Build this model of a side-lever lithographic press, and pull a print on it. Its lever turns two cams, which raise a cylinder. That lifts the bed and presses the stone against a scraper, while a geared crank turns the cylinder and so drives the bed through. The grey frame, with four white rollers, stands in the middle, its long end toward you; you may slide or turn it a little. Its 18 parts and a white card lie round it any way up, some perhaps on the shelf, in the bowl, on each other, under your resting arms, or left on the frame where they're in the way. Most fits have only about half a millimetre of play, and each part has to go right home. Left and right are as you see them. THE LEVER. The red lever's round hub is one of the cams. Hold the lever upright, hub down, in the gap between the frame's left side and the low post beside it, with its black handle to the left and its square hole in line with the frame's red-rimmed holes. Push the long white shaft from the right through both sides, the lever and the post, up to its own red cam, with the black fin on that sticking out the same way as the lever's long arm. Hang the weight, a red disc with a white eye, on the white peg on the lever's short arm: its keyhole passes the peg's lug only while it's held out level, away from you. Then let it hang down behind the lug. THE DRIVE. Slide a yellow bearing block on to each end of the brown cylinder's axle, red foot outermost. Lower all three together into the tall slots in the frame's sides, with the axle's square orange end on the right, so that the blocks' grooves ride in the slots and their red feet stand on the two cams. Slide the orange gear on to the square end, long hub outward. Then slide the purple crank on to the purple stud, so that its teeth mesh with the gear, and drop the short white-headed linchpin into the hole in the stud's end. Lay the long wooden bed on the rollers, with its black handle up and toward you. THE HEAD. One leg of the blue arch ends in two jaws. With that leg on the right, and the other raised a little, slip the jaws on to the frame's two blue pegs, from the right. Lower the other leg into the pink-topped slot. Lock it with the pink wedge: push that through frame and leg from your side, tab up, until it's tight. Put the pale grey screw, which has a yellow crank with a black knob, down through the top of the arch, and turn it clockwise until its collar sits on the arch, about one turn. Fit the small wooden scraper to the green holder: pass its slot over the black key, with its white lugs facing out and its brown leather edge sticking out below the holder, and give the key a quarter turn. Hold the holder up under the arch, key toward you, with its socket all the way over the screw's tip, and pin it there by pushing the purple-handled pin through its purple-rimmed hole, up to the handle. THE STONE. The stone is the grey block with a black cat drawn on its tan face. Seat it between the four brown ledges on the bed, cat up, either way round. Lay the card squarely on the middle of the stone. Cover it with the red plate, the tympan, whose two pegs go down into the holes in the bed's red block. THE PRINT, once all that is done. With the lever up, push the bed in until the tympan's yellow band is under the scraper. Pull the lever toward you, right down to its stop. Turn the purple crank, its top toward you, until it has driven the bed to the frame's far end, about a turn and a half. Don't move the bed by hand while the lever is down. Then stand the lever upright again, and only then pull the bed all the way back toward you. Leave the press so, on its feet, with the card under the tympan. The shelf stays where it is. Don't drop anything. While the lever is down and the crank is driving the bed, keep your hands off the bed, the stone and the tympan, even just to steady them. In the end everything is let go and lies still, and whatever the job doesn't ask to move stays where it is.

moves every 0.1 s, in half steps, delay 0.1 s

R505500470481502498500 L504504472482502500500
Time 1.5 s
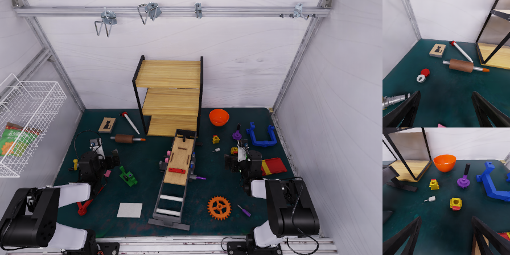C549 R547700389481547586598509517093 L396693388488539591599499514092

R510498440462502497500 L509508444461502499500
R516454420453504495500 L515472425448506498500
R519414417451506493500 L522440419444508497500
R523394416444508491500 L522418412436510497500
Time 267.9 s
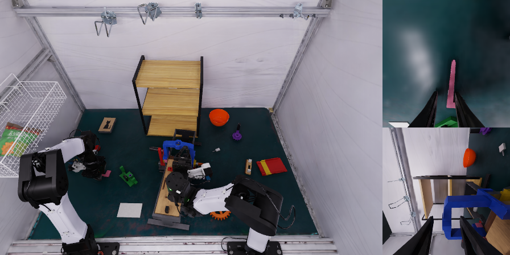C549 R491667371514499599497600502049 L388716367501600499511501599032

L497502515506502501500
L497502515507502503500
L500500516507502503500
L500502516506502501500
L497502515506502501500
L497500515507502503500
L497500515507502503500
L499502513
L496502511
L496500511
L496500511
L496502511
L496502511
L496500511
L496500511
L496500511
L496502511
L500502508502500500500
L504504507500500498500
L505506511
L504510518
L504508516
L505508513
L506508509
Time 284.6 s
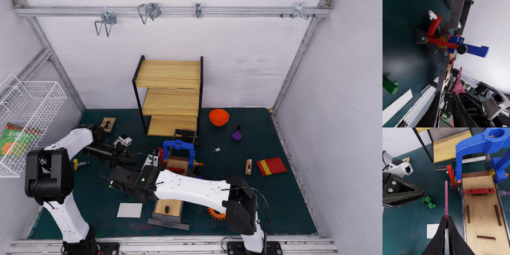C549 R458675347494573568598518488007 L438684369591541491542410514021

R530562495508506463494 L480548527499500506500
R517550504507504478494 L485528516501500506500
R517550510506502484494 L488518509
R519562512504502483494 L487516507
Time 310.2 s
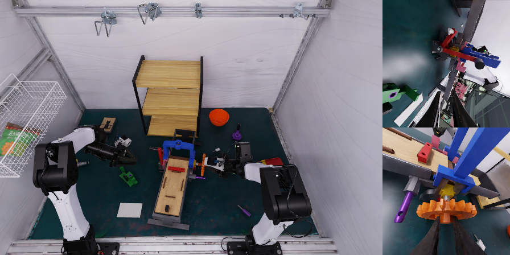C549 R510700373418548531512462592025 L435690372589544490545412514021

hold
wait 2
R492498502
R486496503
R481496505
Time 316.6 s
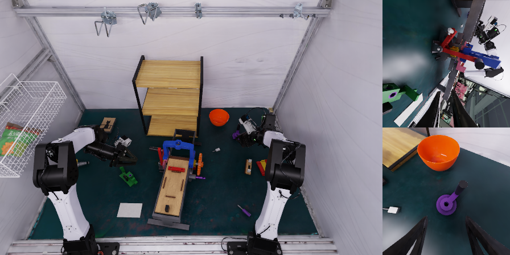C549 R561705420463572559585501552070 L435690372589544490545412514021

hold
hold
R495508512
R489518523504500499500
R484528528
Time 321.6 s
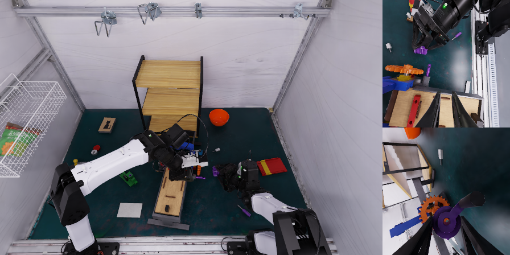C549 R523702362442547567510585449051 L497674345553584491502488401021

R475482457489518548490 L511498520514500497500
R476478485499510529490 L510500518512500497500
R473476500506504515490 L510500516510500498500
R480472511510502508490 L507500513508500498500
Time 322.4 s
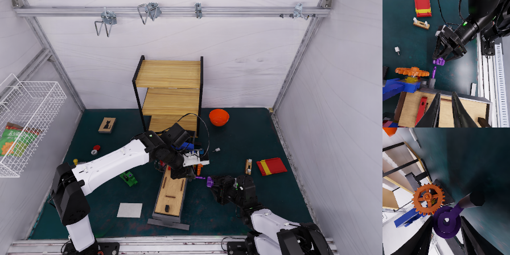C549 R517703355437542565492580441051 L498674348555584496502494400021

R499476513511502502490
R498478511511502502490
R498480509509502502490
R497484507506500501490
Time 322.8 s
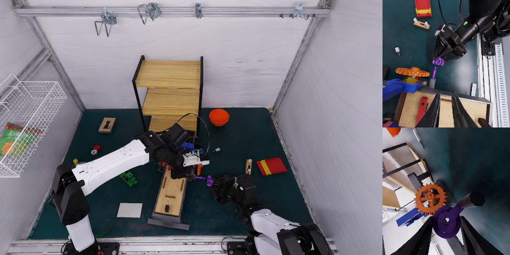C549 R517702356437540567491582443051 L498674348555584496502494400021

R499490504
R499494504
R501496504
R500496502
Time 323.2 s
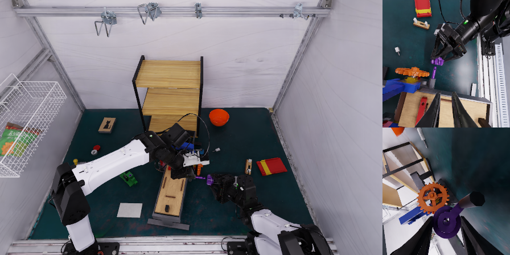C549 R517701356437539568491583445051 L498674348555584496502494400021

hold
hold
hold
hold
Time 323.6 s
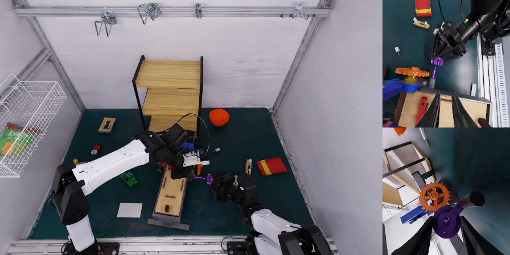C549 R517700356437538568491583445051 L498674348555584496502494400021

R500504500
R500504498
hold
R500504500
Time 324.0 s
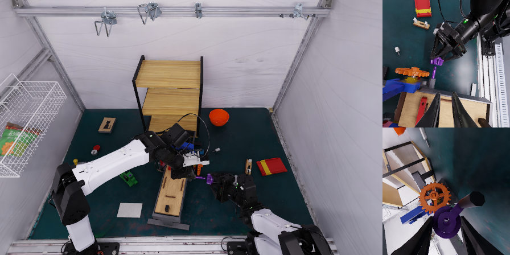C549 R517700356437538568491583445051 L498674348555584496502494400021

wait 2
R495500503500502500490
R491498506500504502490
R485496508
R482492510
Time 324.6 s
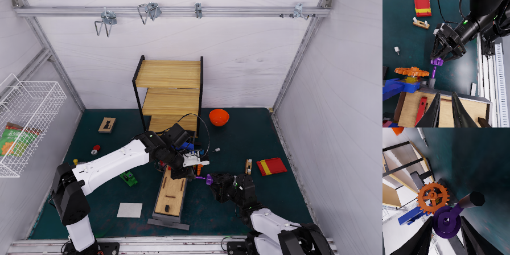C549 R516701356438540567492582444051 L498674348554584495502494400021

R480490509
R479490507503502503490
R481486505503500505490
R480484501504496507490
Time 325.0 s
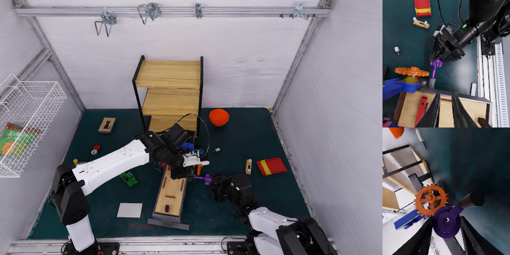C549 R516703357442542570492582444051 L498674348554584495502494400021

R480482501504494507490
R480482501504492507490
R477482499504492507490
R477482499504492507490
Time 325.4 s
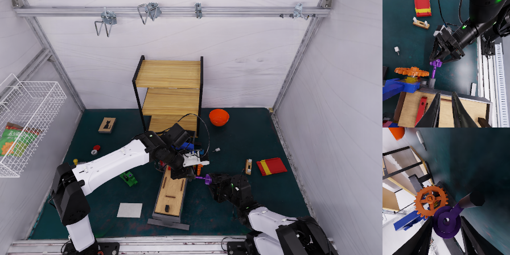C549 R516703357442542570492582444051 L498674348554584495502494400021

R479480499504492507490
R479480499504492509490
R479480499504492509490
R479480499506492509490
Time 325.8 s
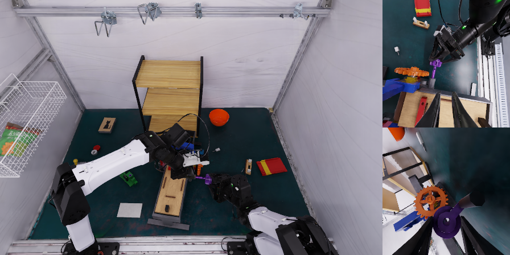C549 R516703357442542570491582443051 L498674348554584495502494400021

R479480499506492507490
R479480499506490507490
R479480499506490507490
R479480497506490507490
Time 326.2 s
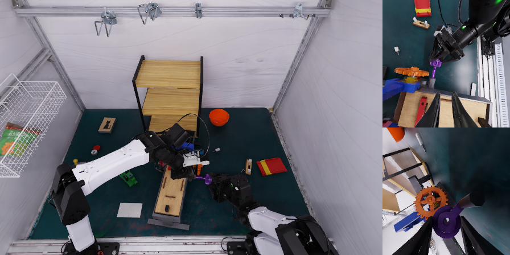C549 R516703357443542570491582443051 L498674348554584495501494400021

R494490493503490505490
R507500488500490502490
R509490487503484505490
R509480486506482509490
R512488489503490505490
R510500491500496500490
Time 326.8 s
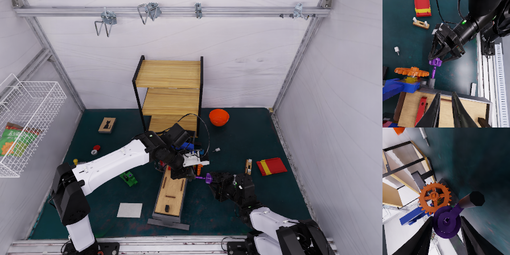C549 R516699357436536568490584446051 L498674348554584495501494400021

R511512493
R514514497
R510514498497504497490
R504512499497506497490
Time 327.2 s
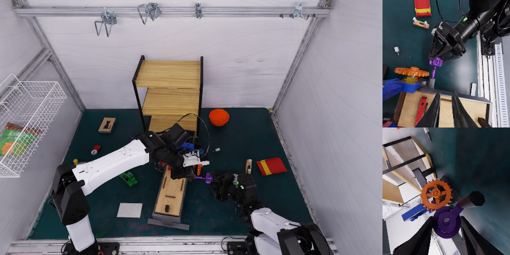C549 R516699357435536567491584446051 L498674348554584495501493400021

R500512498497504497490
R500514500495504497490
R502512501496504499490
R502510500
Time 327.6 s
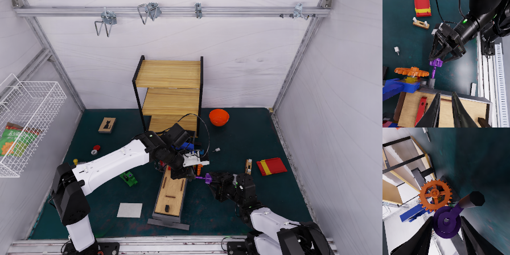C549 R516700357435537567492583445051 L498674348554584495501493400021

R504506499
R504504499
R504502501
R504502501
R504502499
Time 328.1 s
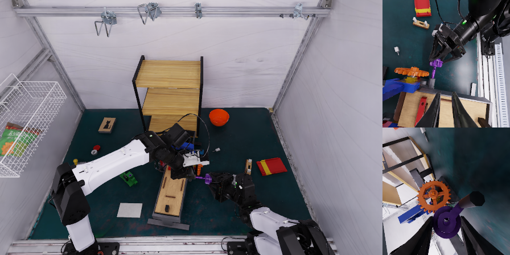C549 R515700357435538566492583445051 L498674348554584495501493400021

R504502501
R504504499
R504502499
R504504499
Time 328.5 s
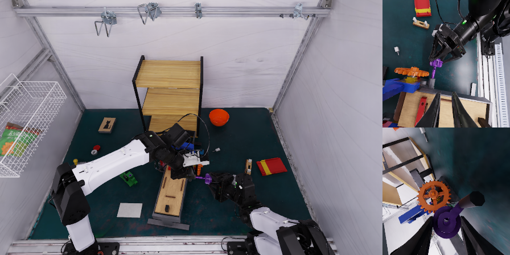C549 R515700357435537567491583445051 L498674348554584495501493400021

R504504499
R504504499
R504504499
R504504499
R501504498
R509506496
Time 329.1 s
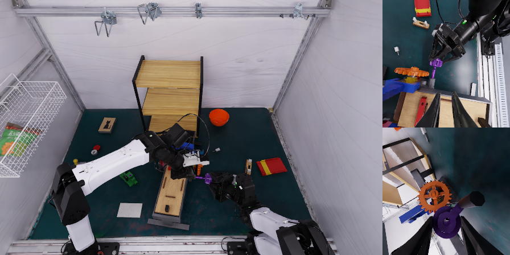C549 R515700357436537567491583445051 L498674348554584495501493400021

R517508494
R518506496
R512504497500500498490
R497504497
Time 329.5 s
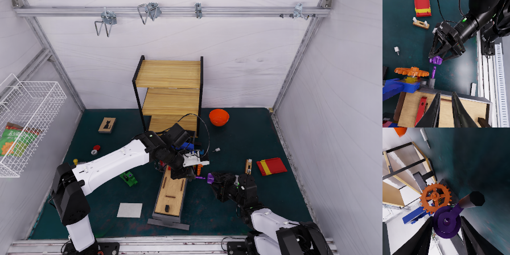C549 R518700357437536569489583446051 L498674348554584495501493400021

R491504496
R487504497
R485506495498496499490
R489506498
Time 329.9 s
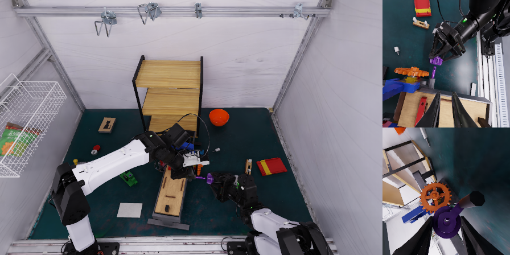C549 R516700356436536567490583446051 L498674348554584495501493400021

R496504501
hold
hold
hold
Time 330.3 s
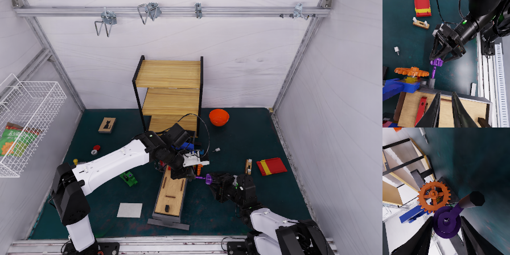C549 R516700356436537567490583445051 L498674348554584495501493400021

R495500505500502498490
R490498511500504498490
R481498509
R478496509502502500490
R479490507
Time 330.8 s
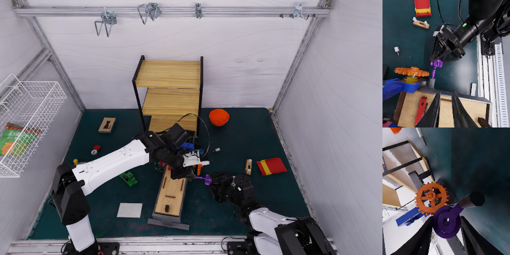C549 R516702357439540569491582444051 L498674348554584495501493400021

R479484505503494503490
R478480501505492503490
R478480501505490505490
R478480501505490505490
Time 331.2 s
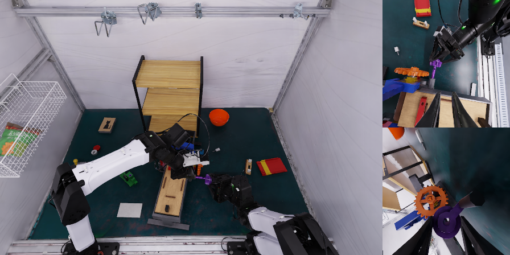C549 R516703357441540570490582444051 L498674348554584495501493400021

R478480501503490505490
R478480501503490505490
R480480501505490505490
R480480501505490505490
R478480501505490505490
R478480501505490505490
R480480501505490505490
R480480501505490505490
R493488496503490503490
R508496490501490504490
R510488489504484507490
R509480486506480509490
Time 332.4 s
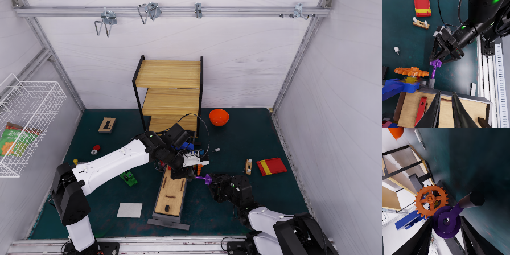C549 R516702357438538568490582444051 L498674348554584495501493400021

R512488491505488505490
R511498495502496500490
R509506496
R512508499
